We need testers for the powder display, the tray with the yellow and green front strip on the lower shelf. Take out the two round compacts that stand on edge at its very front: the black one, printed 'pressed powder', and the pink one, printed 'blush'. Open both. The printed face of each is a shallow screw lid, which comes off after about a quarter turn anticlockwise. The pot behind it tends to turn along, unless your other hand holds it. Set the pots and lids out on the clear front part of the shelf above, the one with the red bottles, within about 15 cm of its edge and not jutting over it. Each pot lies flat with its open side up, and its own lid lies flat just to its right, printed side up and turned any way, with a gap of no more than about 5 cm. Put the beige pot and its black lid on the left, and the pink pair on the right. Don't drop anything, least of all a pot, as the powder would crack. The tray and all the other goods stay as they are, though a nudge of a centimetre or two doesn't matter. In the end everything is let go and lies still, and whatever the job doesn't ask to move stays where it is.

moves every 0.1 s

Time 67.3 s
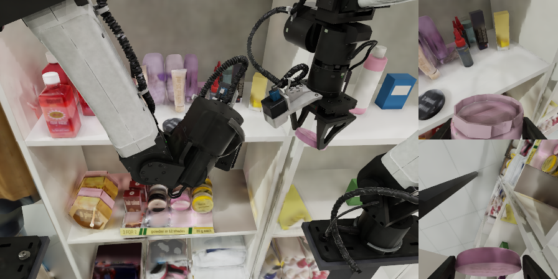C537 R551581360500600497456503590066 L510588375525530592594513470063

R520512518510481487500 L495495540484479494500
R518511518509481487500 L495498541485481495500
R517510517509482488500 L494505541486483496500
R514508515508485489500 L493516533486486499500
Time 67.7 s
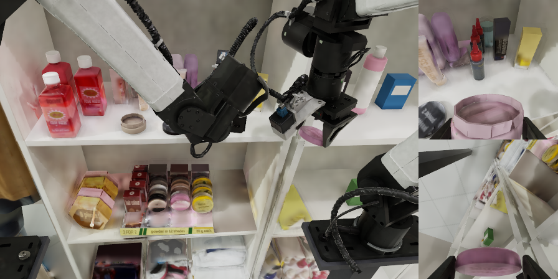C537 R555583365509599506442500581066 L510582389512537592599501487063

R514508513507487490500 L494529530488492502500
R513506513507488491500 L496532527490496503500
R512506512506489491500 L499529527492499503500
R511504510505491492500 L502521525494500501500
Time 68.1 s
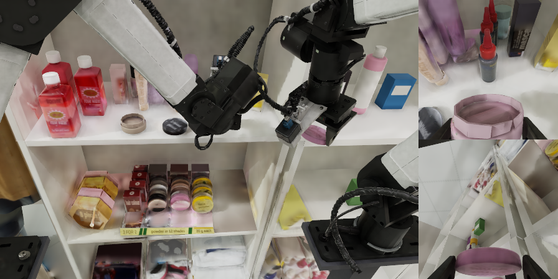C537 R558586369515598515432500573066 L508590398502545589600501497063

R511504510506490492500 L505516518496501500500
R512505510506490492500 L507514513497502500500
R512505510506491493500 L507515509498502501500
R511502510506492494500 L507513509
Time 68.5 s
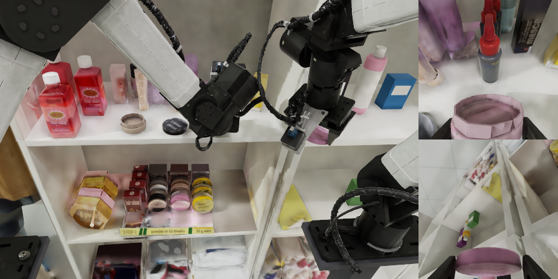C537 R560588372519596521424501565066 L507596402501548588600502498063

R509500508505494495500 L507507509
R508499505504497496500 L507504509
R507498503503499497500 L508503508501502498500
R507498501502500498500 L508505507501502498500
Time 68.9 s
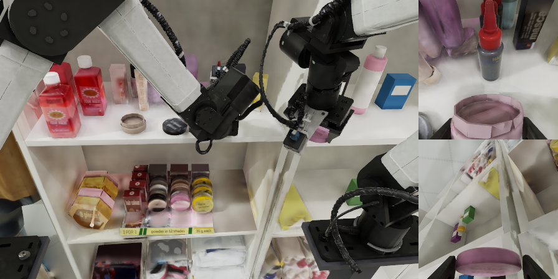C537 R560588374520595525421501561066 L507599403501548588600502498063

R507499500 L507508507
R507499499 L506506506
R506499499 L505506505
R504499499 L504506504498503501500
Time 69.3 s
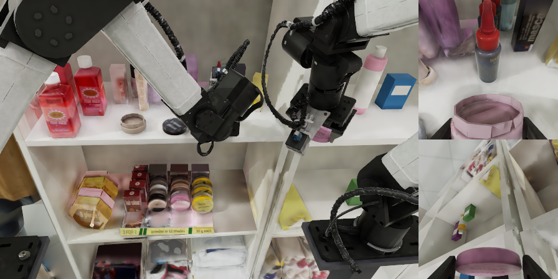C537 R561588374521594526421501561066 L508599404502546589600500498063

R502500499 L504505504498503502500
L504506504498503502500
L504506504498503502500
L503506503498502501500
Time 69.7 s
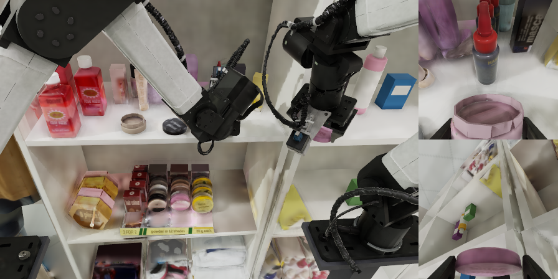C537 R562588374522594526421501561066 L509599405502546589600500497063

L502506501
L501506499
L500505498
L499505498
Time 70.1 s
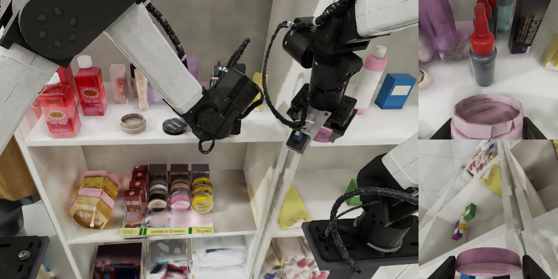C537 R562588374522594526421501561066 L509599405503546589600500497063

L499505498
L499505498
L499505498
L499505498
L499504498
L499504498
L498504498
L498504498
L498504498
L499504498
L499504498
L499503498
L499503499
L499503499
L499503499
L499509496500500501514
L499514494
L499510495501500501494
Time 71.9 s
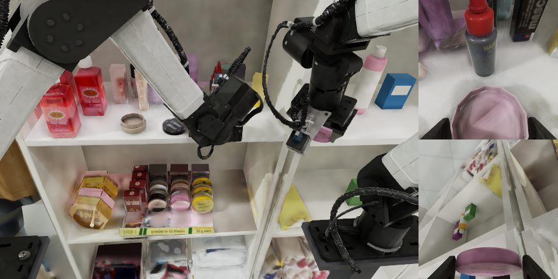C537 R562588374522594526421501561066 L509604404503549587600502495073

L498502497503499499492
L497505495502499500493
L495507494502498500500
L495508494
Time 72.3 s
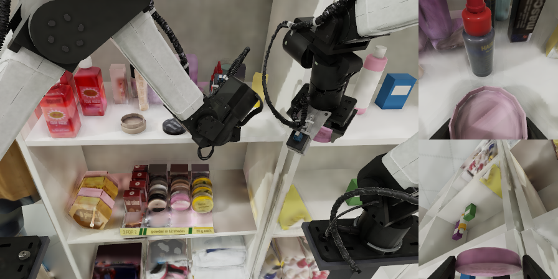C537 R562588374522594526421501561066 L510604404504549587600500495064

L495510493
L494513491
L494513490
L494514489
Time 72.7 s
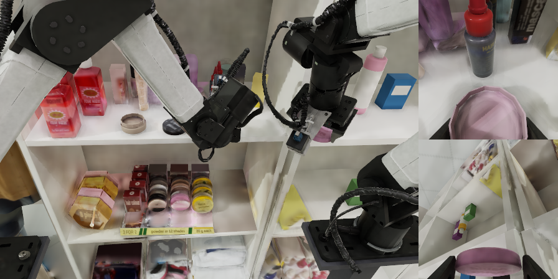C537 R562588374522594526421501561066 L510604404504547588600499496064

L494514489
L494514489
L495514489
L495514489
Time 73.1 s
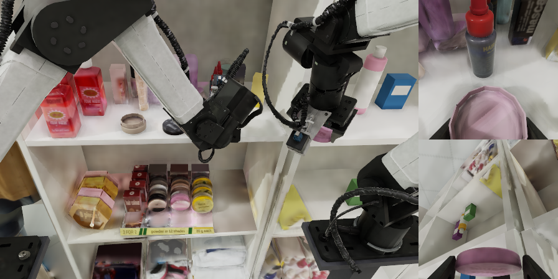C537 R562588374522594526421501561066 L510604404504546589600499496064

L495513489
L495514489
L495514489
L495514489
L495514489
L497507495499499502516
L500500500499500502516
L499500501499499502509
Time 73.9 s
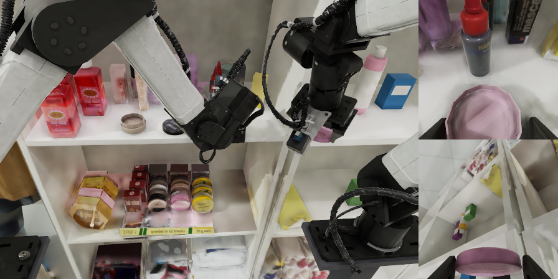C537 R562588374522594526421501561066 L511604404504546589600499495079

L498500501
L498492487
L498484474
L495477464
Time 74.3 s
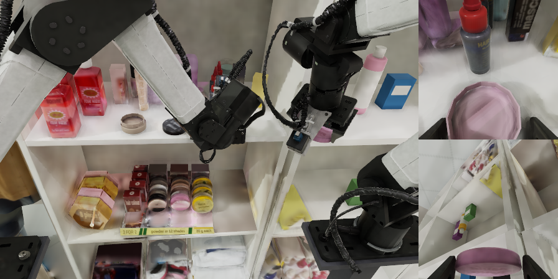C537 R562588374522594526421501561066 L510604401504548588600500495079

L494470455
R488503509 L489467459501500500500
R475506517500498500500 L482463468503500499500
R465508525500498500500 L478458477505499496500
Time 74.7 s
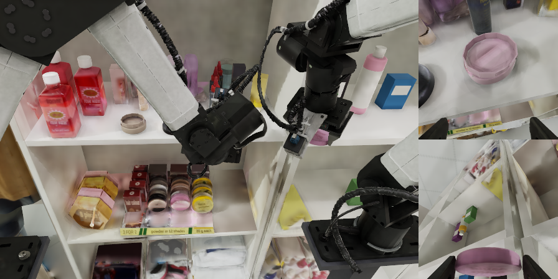C537 R561590373523595523420504560066 L507605387504554584599508490079

R468502528504499501500 L488454488507499492500
R466500535507500503500 L490451491508500489500
R463501537507500503500 L489453488508502488500
R457504541507500503500 L484454484508504489500
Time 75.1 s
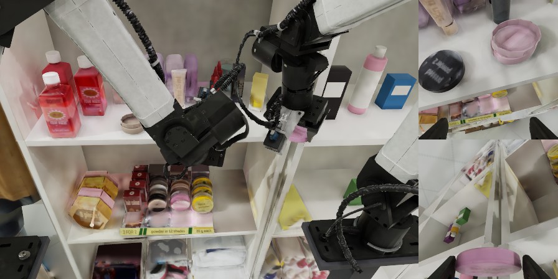C537 R550593379523595521418507556066 L496603380504558581599511487079

R464502535507500503500 L493453491509503487500
R466502535507501503500 L496451492510504487500
R465503538507500502500 L495451491510505487500
R459506542506499502500 L488452486509506488500
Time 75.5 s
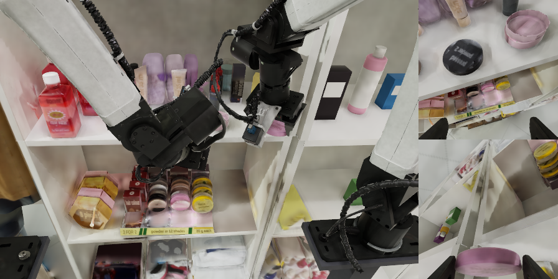C537 R541595387522595523417506555066 L489600374508560580598510482079

R467505535506500502500 L495454492509505488500
R476506539506501502500 L494454491509505488500
R482508544506501502500 L490456487509506488500
R484510547505501501500 L485458484508506489500
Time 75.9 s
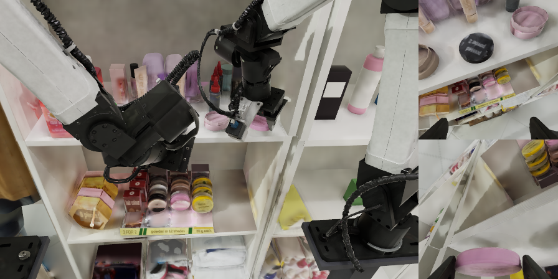C537 R535597394521595524416505554066 L483596369514560579597509477079

R489511537505501501500 L488458487508506489500
R493508525505500501500 L491462490508505490500
R494507517505499501500 L491468491507505493500
R494507515504499501500 L491472492507504494500
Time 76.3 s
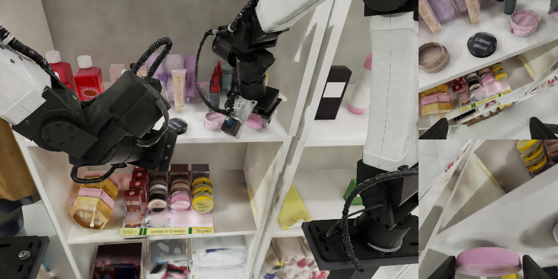C537 R533599400520595525417503555066 L477591363522560577595504470079

R495508514504499500500 L494473494507503494500
R496509512503499500500 L496474496507502493500
R497510512503499500500 L497474498507502493500
R497509511 L499475500507501493500
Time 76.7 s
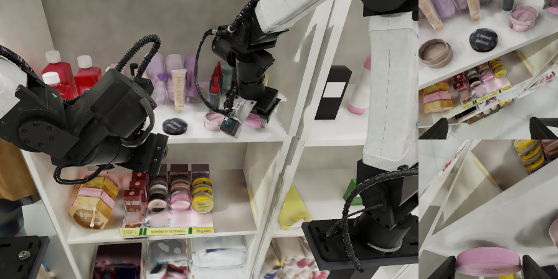C537 R532599401519595526417502555066 L474590360524560576594504467079

R498512510 L501475502508500493500
R498515509 L503476504508499493500
R499518508 L503477504508499493500
R499516508 L504476505508499493500
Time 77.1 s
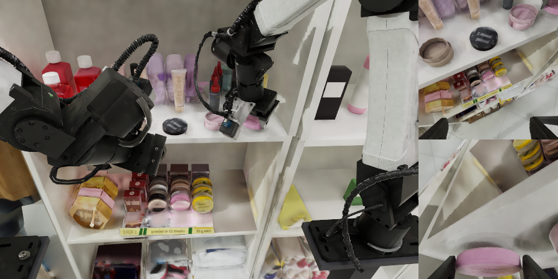C537 R532601401519595526417502555066 L473590360524561576594504466079

R499513508 L504476505508499493500
R499510508 L504477505508499493500
R499509508 L502482505507498494500
R499509507 L501488505505498496500
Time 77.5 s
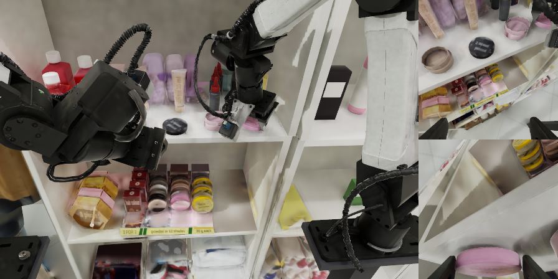C537 R532602401519594527417501555066 L474586360528557577594502465079

R500507506 L501492505504498497500
R501504505 L501495503502498498500
R502503504 L500497502
R501503504
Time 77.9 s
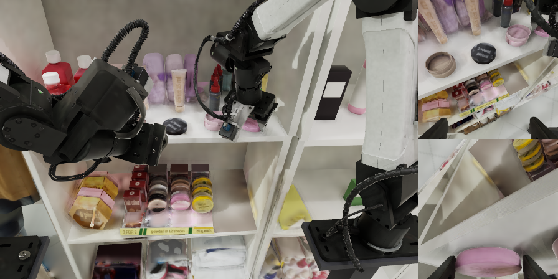C537 R532603402519594527416502554066 L474584361527554580594501467079

R501503503
R501503503
R501501502501501499514
R500499501501501499513
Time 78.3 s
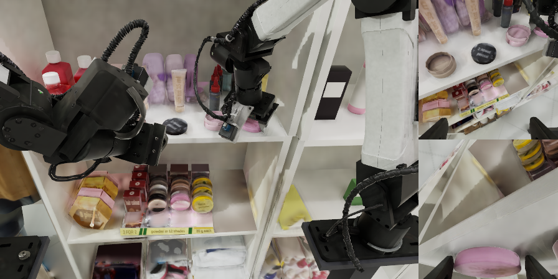C537 R532603402519594527416502554071 L474584361527554580594501467079

R500489500503501501507
R499480499504500503500
R499472498506500505500
R499463498508500506500
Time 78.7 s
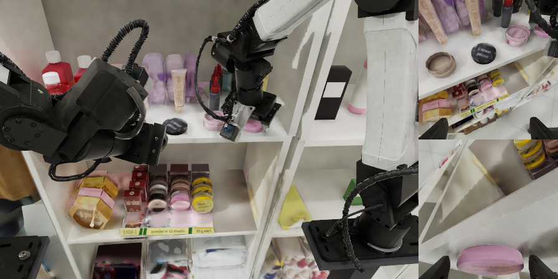C537 R533602402519594529416500554078 L474584361527554580594501467079

R497461498509500506500
R497465497508500506500
R499475487505498504500
R500482478502497503500
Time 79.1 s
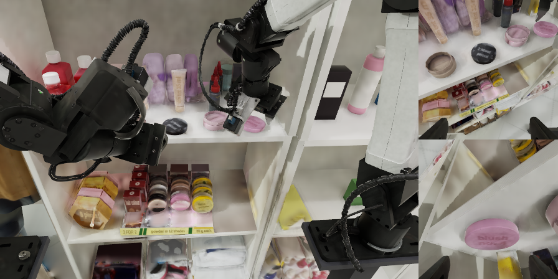C537 R533596401516593534416495554078 L474584361527554580594501467079

R500483468502497503500
R497482461503498503500
R497483466503499503500
R504482467503503503500
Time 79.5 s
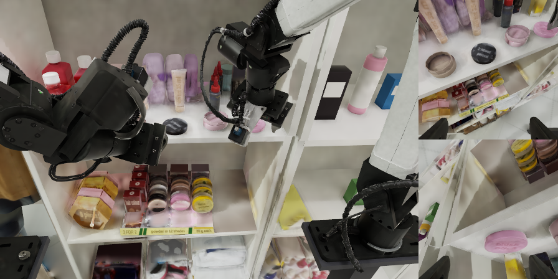C537 R534594390514592535413494550078 L474584361527554580595501467079

R513483465502507503500
R516485464501507502500
R524483467501510502500
R532483471500513501500
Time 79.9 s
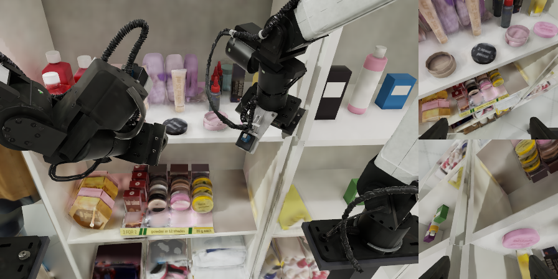C537 R539592381515592537416492554078 L474584361527554580595501467079

R538484472500514501500
R532486477499512501500
R530488480499512500500
R526490482499510500500
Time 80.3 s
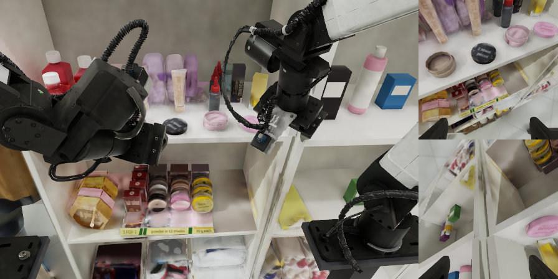C537 R546589377517592536421491561078 L474584361527554580595501467079

R526491482499510500500
R523490483499509500500
R519491485499508500500
R516492486499507500500
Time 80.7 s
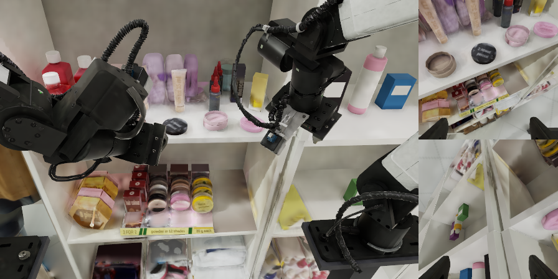C537 R552588374520592535425491566078 L474584361527554580595501467079

R515493487499506500500
R514492487499506501500
R514492488499506501500
R514493487499505501500
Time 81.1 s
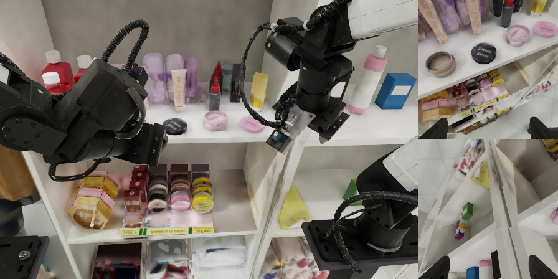C537 R556587373522592534429491569078 L474584361527554580595501467079

R511494488499504501500
R507495488499503501500
R504495490
R504496490
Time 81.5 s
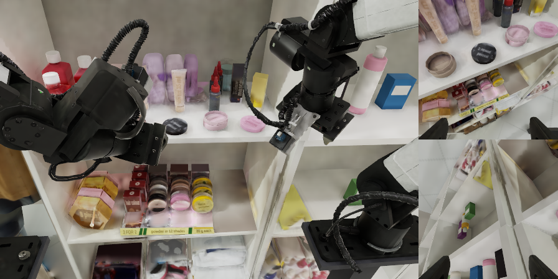C537 R557586372522592533430491570078 L474584361527554580595501467079

R503496491
R503495491
R502496492
R501498494
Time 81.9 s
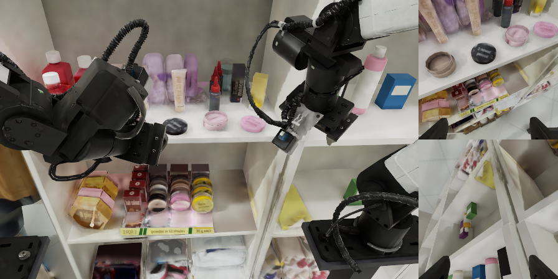C537 R558585371522592533430491571078 L474584361527554580594501467079

R500499497
hold
hold
R498500501
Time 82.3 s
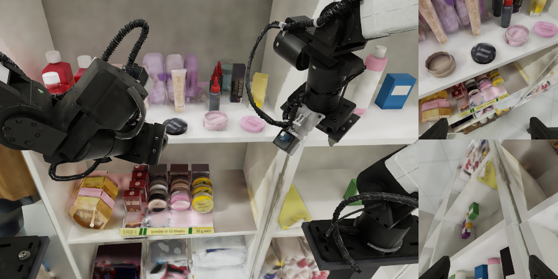C537 R559585370523592532431492572078 L474584361527554580594501467079

R498500501
R498500501
R498500501
R498500501
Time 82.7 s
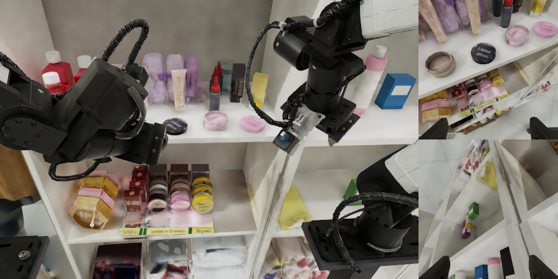C537 R559585370523592532431492572078 L474584361527554580594501467079

R498500501
hold
hold
hold
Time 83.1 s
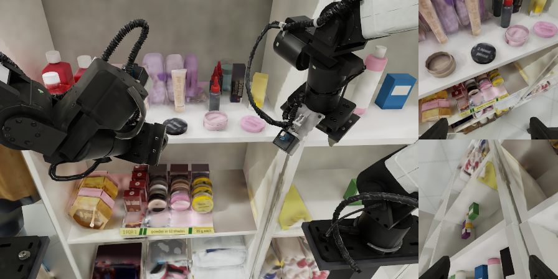C537 R559585370523592532431492572078 L474584361527554580594501467079

hold
hold
hold
hold
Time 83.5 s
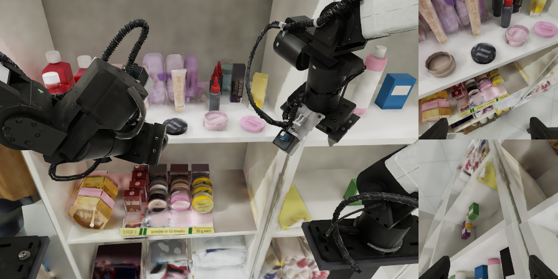C537 R559585370523592532431492572078 L474584361527554580594501467079

done
